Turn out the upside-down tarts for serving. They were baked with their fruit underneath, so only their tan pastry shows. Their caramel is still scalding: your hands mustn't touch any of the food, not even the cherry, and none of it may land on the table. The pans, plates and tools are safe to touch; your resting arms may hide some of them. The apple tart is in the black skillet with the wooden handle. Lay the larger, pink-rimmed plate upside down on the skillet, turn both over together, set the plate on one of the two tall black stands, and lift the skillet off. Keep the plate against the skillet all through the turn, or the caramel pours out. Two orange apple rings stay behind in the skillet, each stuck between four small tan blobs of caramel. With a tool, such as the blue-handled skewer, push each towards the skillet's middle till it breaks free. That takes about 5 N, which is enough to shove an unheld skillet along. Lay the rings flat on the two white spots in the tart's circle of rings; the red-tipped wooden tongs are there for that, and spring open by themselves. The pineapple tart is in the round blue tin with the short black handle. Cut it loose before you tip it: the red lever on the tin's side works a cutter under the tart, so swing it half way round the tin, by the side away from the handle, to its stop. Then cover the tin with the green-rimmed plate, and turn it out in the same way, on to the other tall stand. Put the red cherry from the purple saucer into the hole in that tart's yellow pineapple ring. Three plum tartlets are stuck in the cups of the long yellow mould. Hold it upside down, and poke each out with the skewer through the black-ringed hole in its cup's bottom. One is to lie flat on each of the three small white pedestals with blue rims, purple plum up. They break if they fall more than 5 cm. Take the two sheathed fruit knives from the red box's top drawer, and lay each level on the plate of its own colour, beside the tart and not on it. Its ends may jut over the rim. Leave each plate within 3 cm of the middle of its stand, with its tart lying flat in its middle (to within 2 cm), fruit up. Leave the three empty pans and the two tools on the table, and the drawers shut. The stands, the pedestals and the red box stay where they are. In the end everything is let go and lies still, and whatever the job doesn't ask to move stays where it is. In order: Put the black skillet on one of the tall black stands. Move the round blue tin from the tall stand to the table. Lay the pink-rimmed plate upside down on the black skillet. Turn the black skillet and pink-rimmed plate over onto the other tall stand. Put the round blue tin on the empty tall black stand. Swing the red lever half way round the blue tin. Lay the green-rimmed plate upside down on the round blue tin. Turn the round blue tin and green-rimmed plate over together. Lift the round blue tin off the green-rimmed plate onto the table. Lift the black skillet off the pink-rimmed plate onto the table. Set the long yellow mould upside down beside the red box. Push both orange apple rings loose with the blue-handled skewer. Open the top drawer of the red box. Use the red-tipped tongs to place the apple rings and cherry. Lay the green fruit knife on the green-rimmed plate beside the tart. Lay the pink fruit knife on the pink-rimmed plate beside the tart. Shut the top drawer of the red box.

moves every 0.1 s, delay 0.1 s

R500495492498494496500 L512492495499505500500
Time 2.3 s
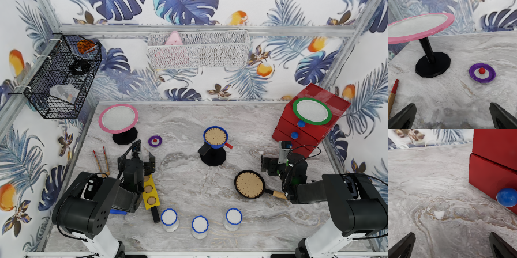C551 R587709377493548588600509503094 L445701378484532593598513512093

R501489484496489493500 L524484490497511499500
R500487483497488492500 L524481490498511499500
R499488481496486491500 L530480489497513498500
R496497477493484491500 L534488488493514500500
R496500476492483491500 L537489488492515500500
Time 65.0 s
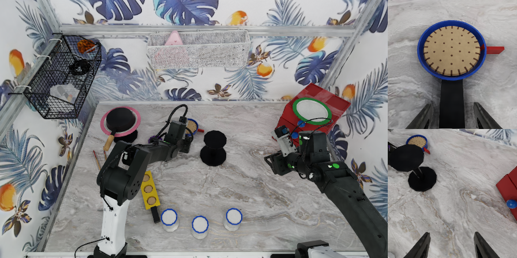C551 R573674356470571564591501541056 L491714404520571568596499472053

L500504505
L500503504
L499500503
L500499503
L499499502
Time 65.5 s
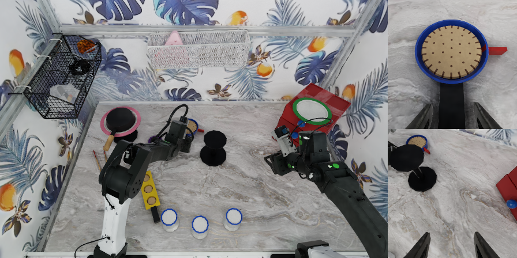C551 R573674356470571564591501541056 L492716405520571568596499472053

hold
hold
L500500501500500501460
L500500501500500501460
L500500501500500501467
L500500501500500500473
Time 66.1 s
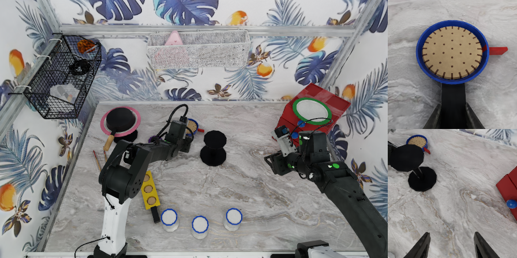C551 R573674356470571564591501541056 L492715405520571568596499472028

L500500501500500500473
L500500501500500500473
R487500500496503506500 L500493501
R473499500492506512500 L500485501
R462499500489509517500 L501475501
R460497502487512519500 L501466501501501500490
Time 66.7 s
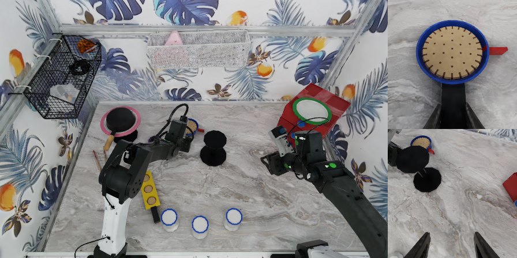C551 R566674356465572560591511540056 L492715405519572566596500472028

R465496503487514519486 L506453501502505500490
R468495504487515517486 L511441501503508499490
R474495504489513514492 L513436503505509498490
R475495505489512513483 L518430502507513496490
R475496504489512513484 L521429499507516496490
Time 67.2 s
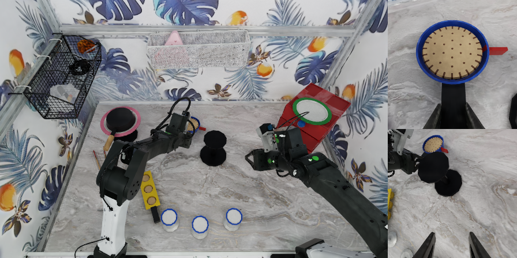C551 R553674355458573554591532527038 L493707405521575562594501467028

R474497503489511512492 L522432496506517497490
R471497502488512512483 L523431492506520497490
R468497503486512513483 L524431486506522497490
R474497504488511511492 L520439485506520497490
R471498503487512511490 L520440479506522496490
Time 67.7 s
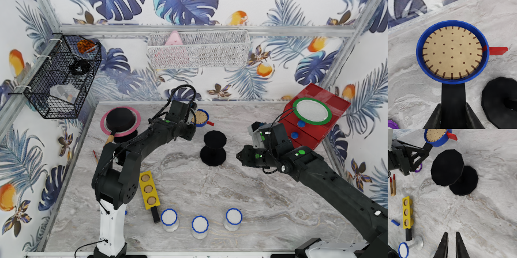C551 R540673356453574547587549510010 L500691403535575556585500447028

R467498502485513512490 L521441473506524496490
R461498502483513512500 L522443465505527496490
R462498502481514512500 L521442460506529495490
R476500501486511508500 L519448454507530494490
R488501499490508505500 L518454449506531494490
